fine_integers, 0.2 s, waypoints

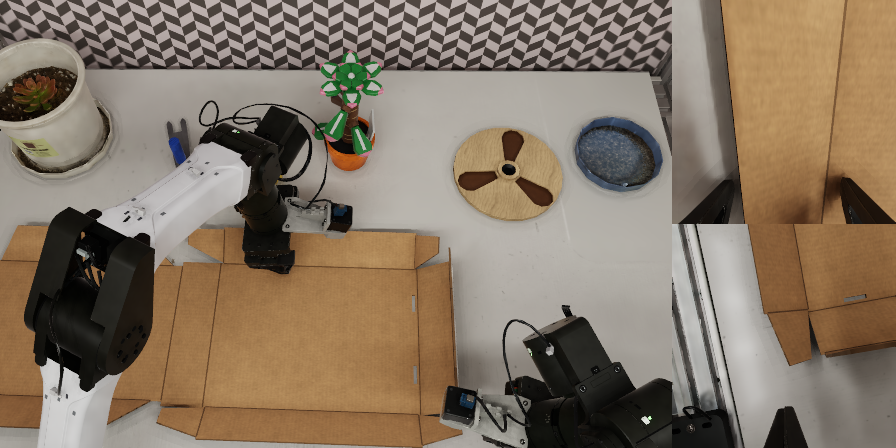R 113 -188 88, 6 39 -92, 98 -21 -3, 0. L 394 79 16, -2 -16 -99, -100 2 2, 72. Camera -1 -5 851, 46 1 -89, 1 -100 0
11283,-18781,8773,-22090,-17763,-4279,0,39409,7884,1575,21036,-21507,1568,7230

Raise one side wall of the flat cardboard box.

11886,-18291,4858,-22114,-17749,-4772,0,39303,7858,276,20979,-21626,1626,7166
